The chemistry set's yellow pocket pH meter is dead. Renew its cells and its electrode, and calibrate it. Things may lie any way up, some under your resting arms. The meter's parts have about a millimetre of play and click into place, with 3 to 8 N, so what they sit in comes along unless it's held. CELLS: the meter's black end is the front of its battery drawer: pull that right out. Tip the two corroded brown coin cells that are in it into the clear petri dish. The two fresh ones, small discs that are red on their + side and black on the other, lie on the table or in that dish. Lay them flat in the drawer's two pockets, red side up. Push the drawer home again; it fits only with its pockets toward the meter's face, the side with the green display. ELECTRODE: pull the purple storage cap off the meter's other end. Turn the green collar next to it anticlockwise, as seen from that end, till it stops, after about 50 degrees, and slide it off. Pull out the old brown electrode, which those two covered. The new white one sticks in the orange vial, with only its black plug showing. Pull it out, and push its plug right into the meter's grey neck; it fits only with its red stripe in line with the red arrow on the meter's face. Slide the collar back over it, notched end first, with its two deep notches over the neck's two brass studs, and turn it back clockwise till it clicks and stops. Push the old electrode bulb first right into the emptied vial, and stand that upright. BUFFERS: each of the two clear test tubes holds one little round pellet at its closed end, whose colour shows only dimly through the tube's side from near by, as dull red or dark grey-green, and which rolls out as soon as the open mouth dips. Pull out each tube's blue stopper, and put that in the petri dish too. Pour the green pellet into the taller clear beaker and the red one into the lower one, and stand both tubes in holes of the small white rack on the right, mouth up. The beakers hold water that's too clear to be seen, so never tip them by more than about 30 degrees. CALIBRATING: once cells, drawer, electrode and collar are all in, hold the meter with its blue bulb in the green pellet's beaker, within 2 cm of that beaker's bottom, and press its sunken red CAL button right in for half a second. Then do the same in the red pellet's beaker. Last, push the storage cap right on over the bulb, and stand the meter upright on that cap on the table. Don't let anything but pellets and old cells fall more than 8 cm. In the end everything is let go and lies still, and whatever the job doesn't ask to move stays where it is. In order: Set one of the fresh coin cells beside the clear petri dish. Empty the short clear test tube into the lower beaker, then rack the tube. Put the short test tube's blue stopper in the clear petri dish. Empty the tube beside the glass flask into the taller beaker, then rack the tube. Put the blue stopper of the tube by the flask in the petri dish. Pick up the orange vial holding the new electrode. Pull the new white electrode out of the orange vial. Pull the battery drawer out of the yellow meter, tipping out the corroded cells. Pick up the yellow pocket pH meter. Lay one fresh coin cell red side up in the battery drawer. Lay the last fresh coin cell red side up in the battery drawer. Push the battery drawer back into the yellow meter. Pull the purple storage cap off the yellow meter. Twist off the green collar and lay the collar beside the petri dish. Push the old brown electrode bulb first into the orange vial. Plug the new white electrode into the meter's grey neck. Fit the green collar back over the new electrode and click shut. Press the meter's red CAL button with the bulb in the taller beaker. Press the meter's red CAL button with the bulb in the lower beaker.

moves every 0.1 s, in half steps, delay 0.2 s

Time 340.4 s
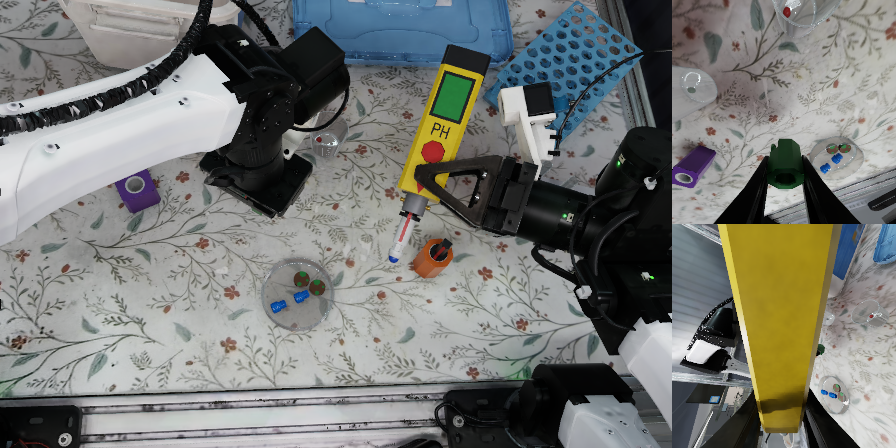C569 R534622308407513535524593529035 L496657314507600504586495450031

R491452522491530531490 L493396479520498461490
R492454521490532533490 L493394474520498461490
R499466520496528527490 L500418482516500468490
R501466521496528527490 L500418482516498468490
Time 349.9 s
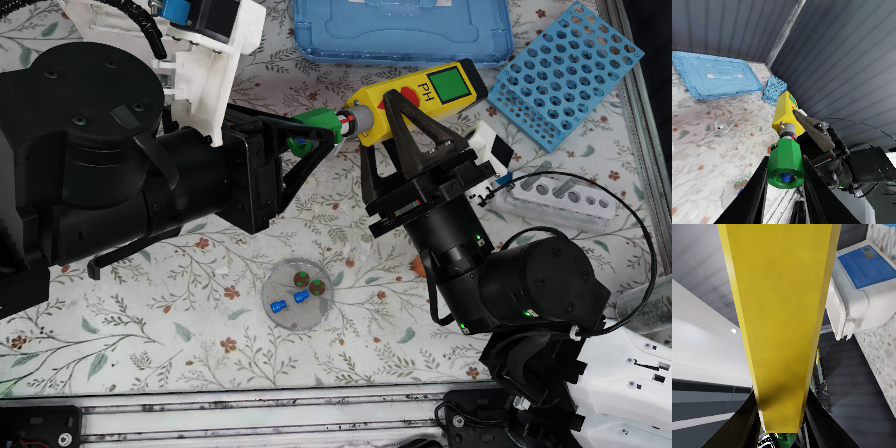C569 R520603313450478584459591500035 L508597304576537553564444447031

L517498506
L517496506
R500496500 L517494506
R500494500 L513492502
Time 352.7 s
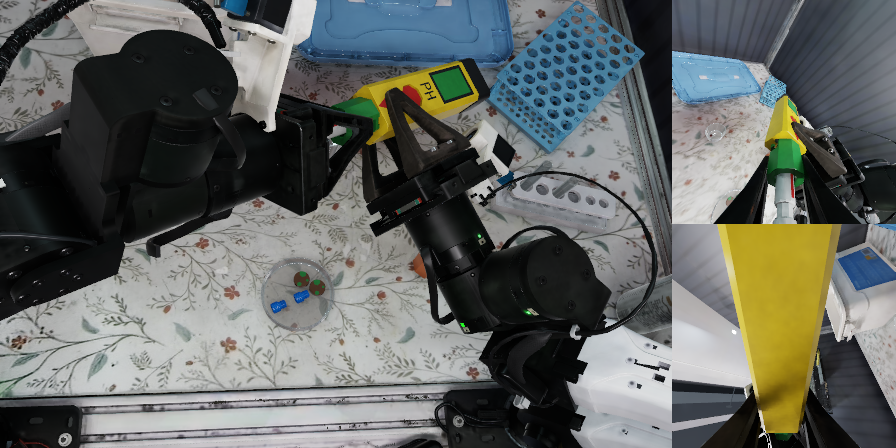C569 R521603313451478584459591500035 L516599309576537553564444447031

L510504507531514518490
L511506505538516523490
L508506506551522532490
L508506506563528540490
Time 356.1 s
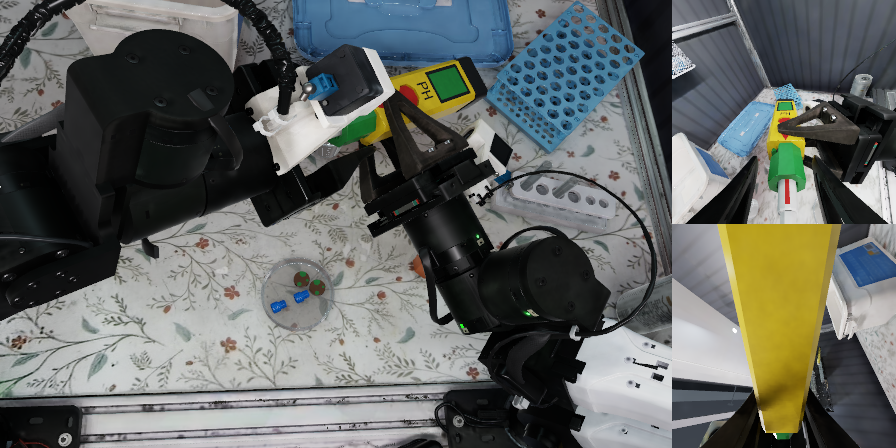C569 R520602313450477584458591500035 L515596308577535554547525416055

L461516474492500507500
R498504499 L469522478491500509500
R498504499 L474524480491500509500
R498504499 L476528481491500509500
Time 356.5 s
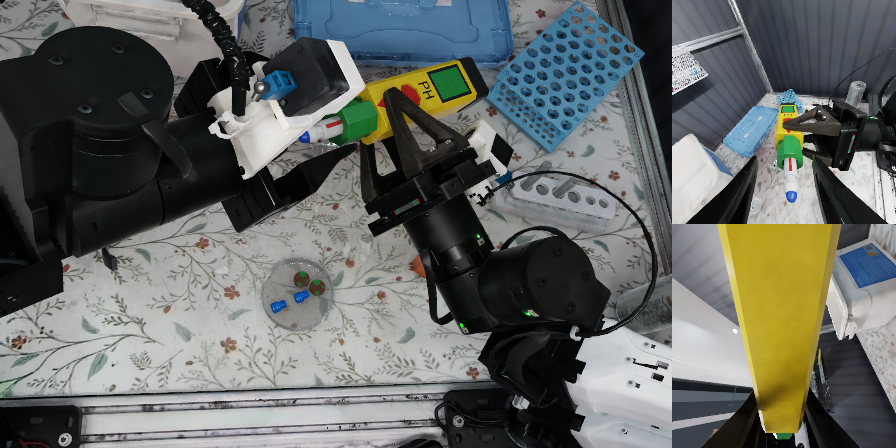C569 R520602313451477584458591500035 L511591305578532554548526416055

R498504499 L476524481492500507500
L474520480494500508500
L476520481494500508500
L476522481494500508500
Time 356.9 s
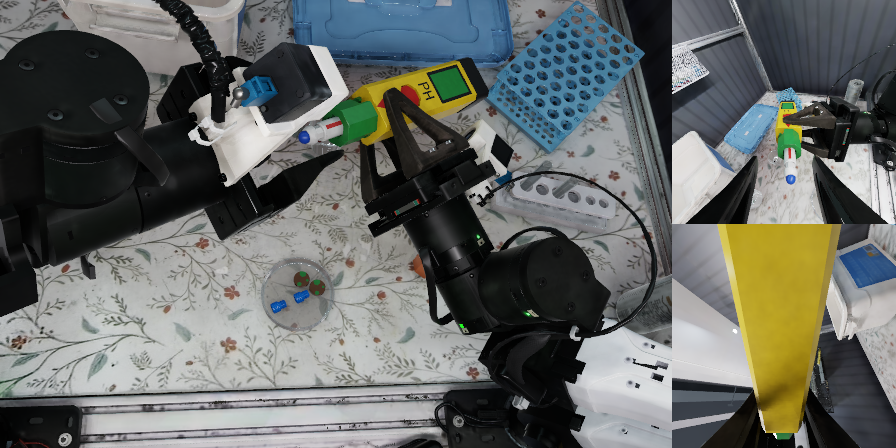C569 R520602313451477584458591500035 L508590303577533554548525416055

L479524485494500508500
L483526489494500508500
L487528491494500508500
L490532493492500507500
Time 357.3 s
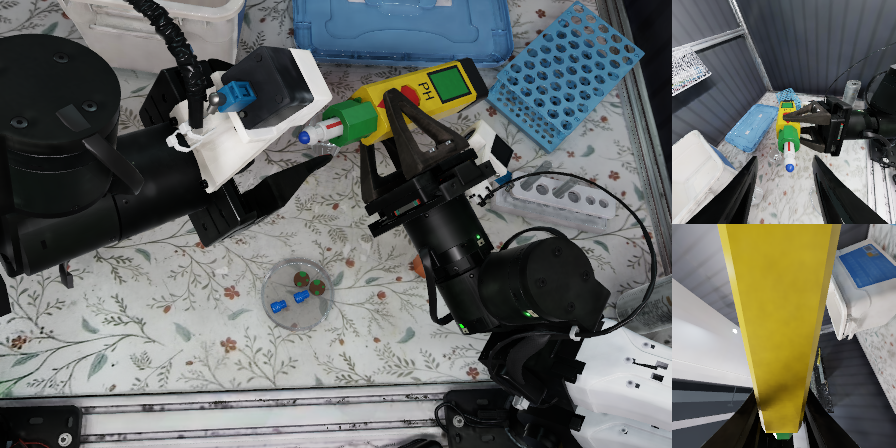C569 R520602313451477584458591500035 L506589301578532554548525416055

L490530493494500508500
L490530493494500508500
L492522494495500506500
L495512497
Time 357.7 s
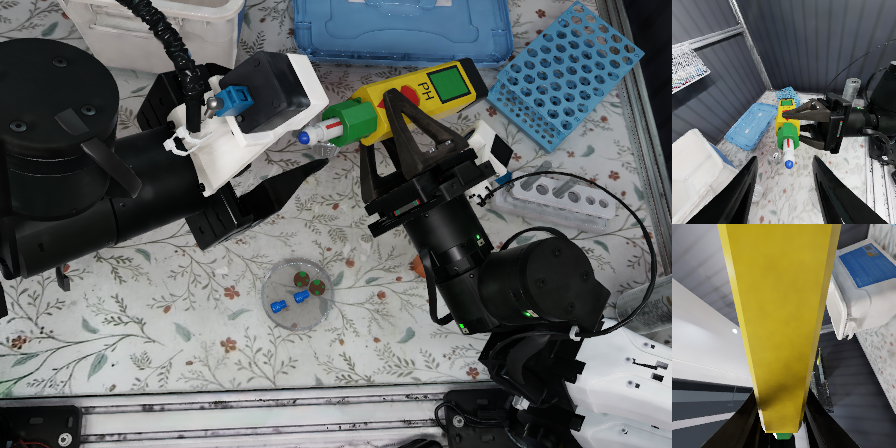C569 R520602313450477584458591500035 L506590301577534554547525416055

L496506498
hold
hold
hold
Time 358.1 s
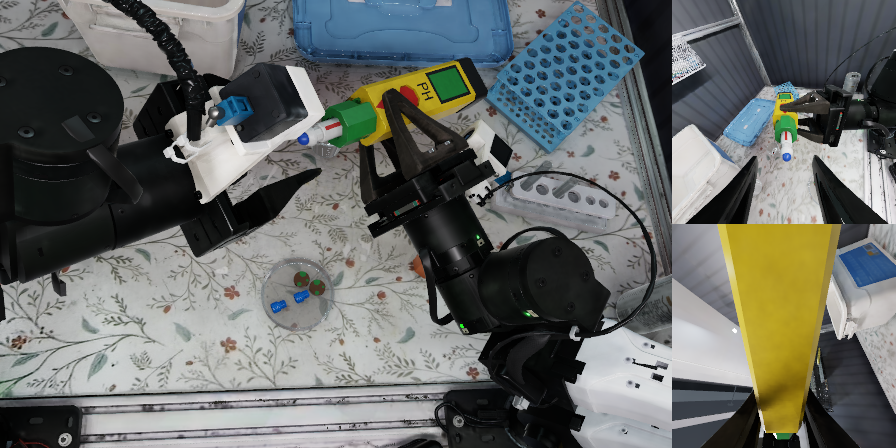C569 R520602313450477584458591500035 L505593300576537553547525415055

hold
L496496498
L493494496
R491510509511500487490 L479508494512504508500
R480520517521500475490 L466522492525510517500
R471522522533500465490 L458540495535516524500
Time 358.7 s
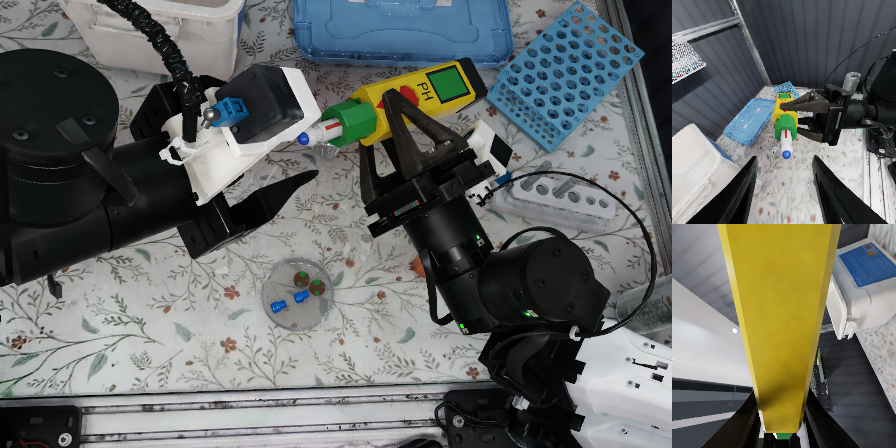C569 R520602313450477583458591500035 L504592300576537553547525415055

R468510515541496462490 L457546501543520526500
R468488511548494466490 L462552510547522526500
R469474509552492468490 L468552515550526525500
R469470509552494468490 L471550522552526521500
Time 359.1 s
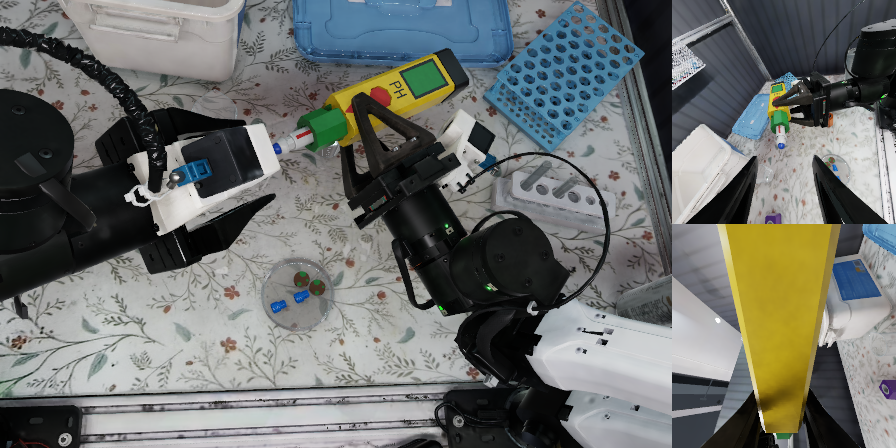C569 R516612318445481581477597507035 L496601298574540554538540417055

R466464510553494470490 L474546525553528520500
R472454506546494480490 L486526520546526512500
R471450508545496482490 L489520521546526512500
R472452511544496479490 L490522524547526510500
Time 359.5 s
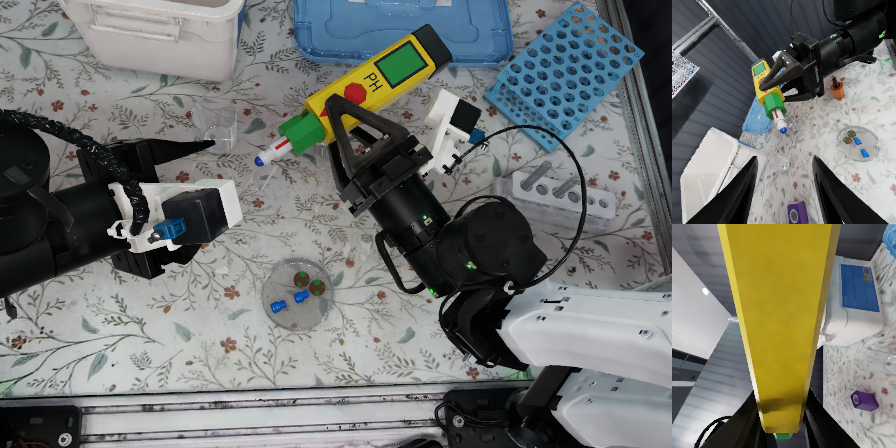C569 R511616321437481575496597522035 L488616301573541554524559423055

R474458512541498480490 L488524523543524508500
R475464514540498478490 L485530526542524510500
R472468515538498477490 L486532529546526512500
R472468515538498478490 L488532528542524510500
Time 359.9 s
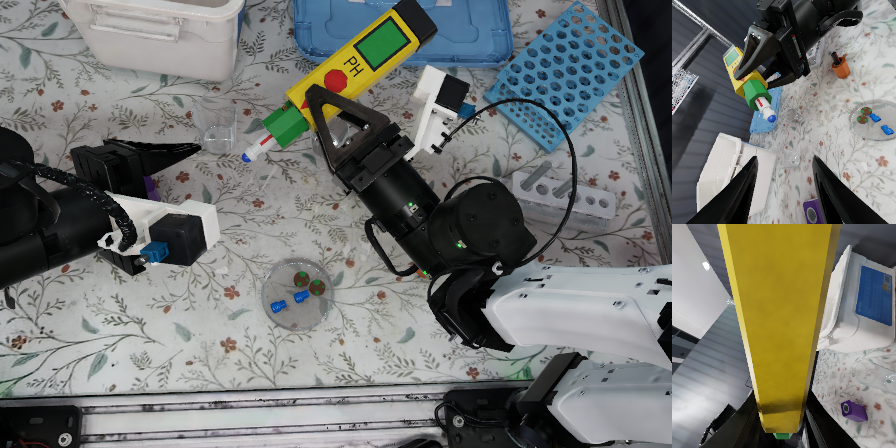C569 R508614323432478570506593536035 L484624305574539554513571431055

R471470517538498477490 L487536527544524511500
R469476518538498474490 L485534530548526511500
R472476520535498475490 L485526530547524510500
R468480520536498473490 L482528531548524511481
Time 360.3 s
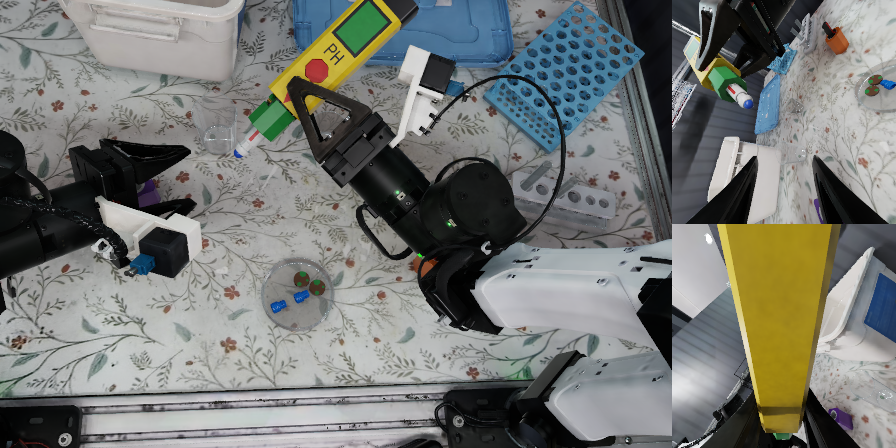C569 R504613325427477564516586549035 L479635309575537554503581441055

R466486523536498469490 L482524531554526513481
R470492521529500472490 L487518527548522511490
R466494523533500470490 L482520527552524512500
R462494526535500466490 L476522530557526515500
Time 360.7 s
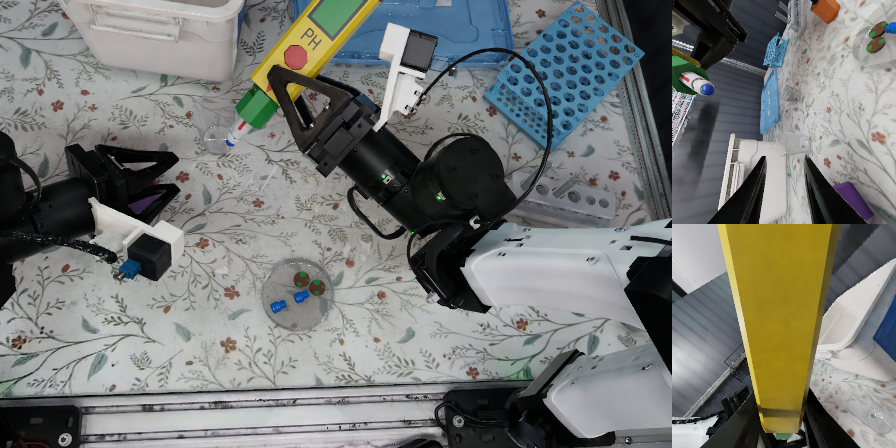C569 R500612328422477559525574562035 L473645315576535555492588454037

R457496532539500461490 L481514524546520512500
R456496534543500459490 L497496510535518506500
R456504534544498457490 L510474498527516500500
R456510534542498456490 L511482496516512499500
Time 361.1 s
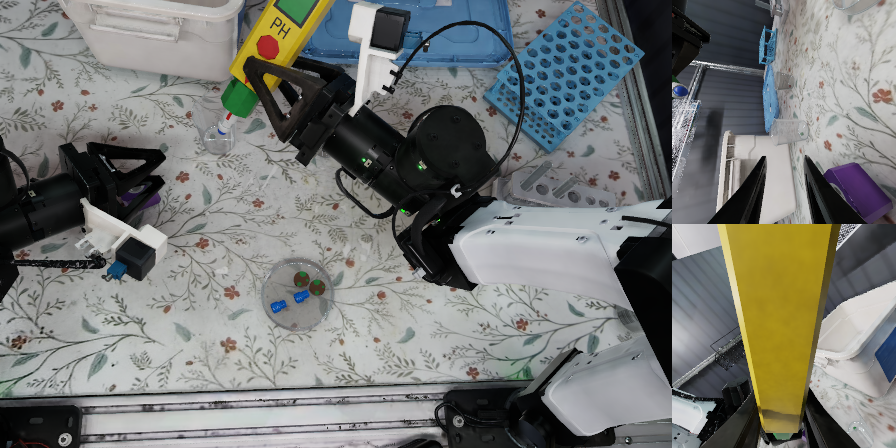C569 R494612331418482554534559573035 L468652319577532555483594470037

R454516535542498456490 L507492495509508500500
R454518535544498457490 L507498495504508500500
R452522534543498459490 L504500496
R451526531543498459490 L502504496
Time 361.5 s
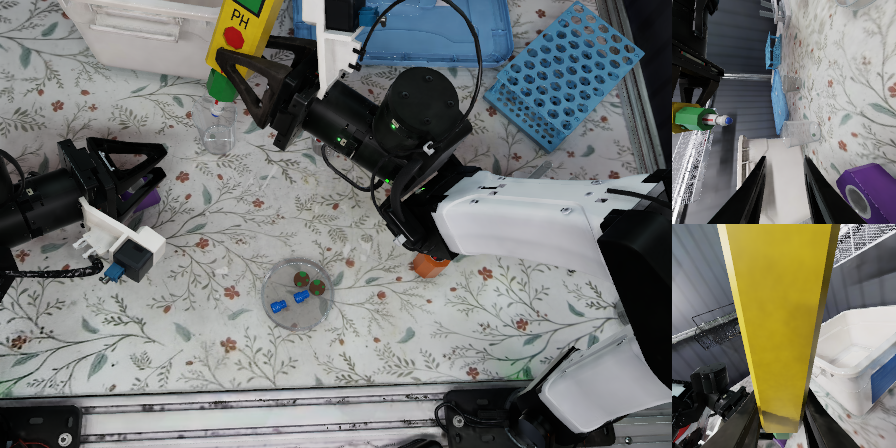C569 R488614335413489548542536584035 L469649319579527555482596480037

R457530528537498465490 L501504498
R466530523532500471490
R474526521524500478490
R482520513518500487490
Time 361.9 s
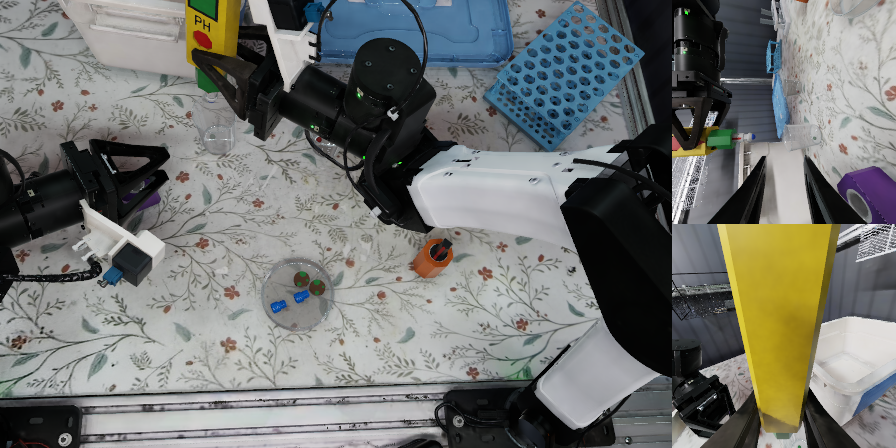C569 R482620340411498545544511589035 L470649318581526553482596481037

R486508511513500495490
R489500508509500500490
R490494506508502502490
R493488505509502504490
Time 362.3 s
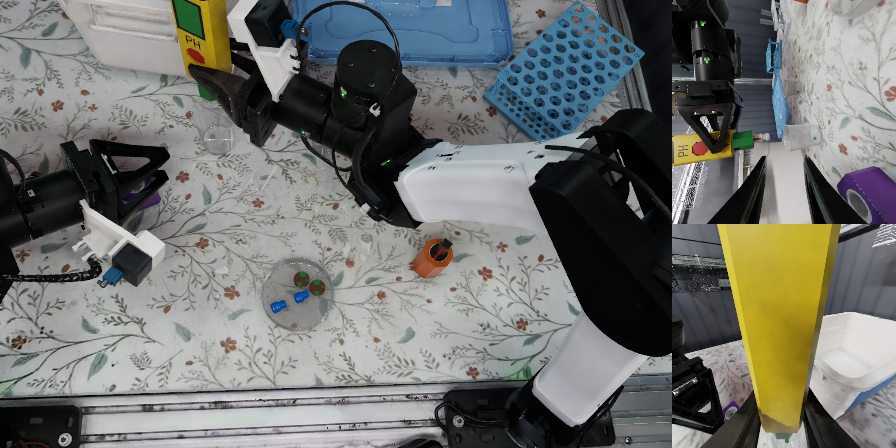C569 R480627341410504544544502590035 L470649318581526553482596481037

R493488505510502507490
R493490505508502506490
R494488504508502506490
R495482502506502505490
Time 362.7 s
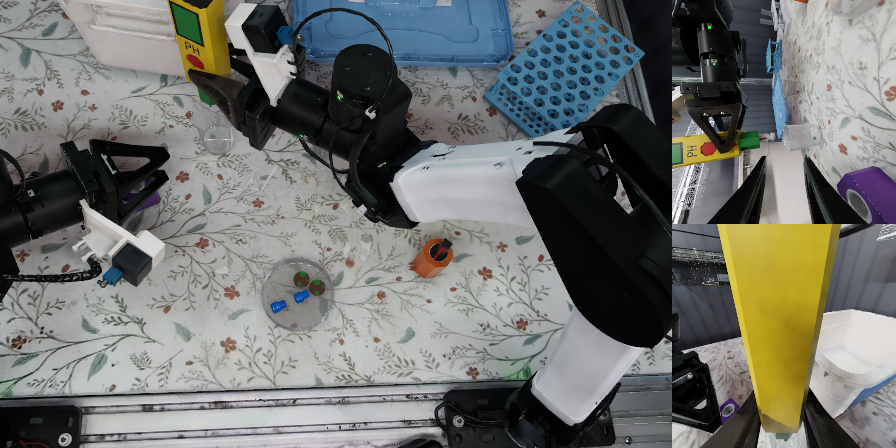C569 R480629341410505544544501590035 L470649318581526553482596481037

R495478502508502506490
R495482502506502505490
R495482502506502505490
R495484502504502504490
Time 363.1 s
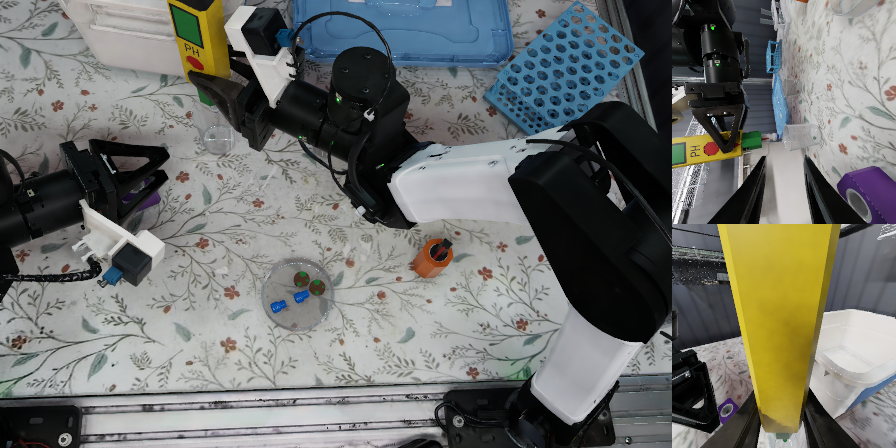C569 R479630342410504544544501590035 L470649319581526553482596481037

R496488503
R496492503
R500494504
R500496504
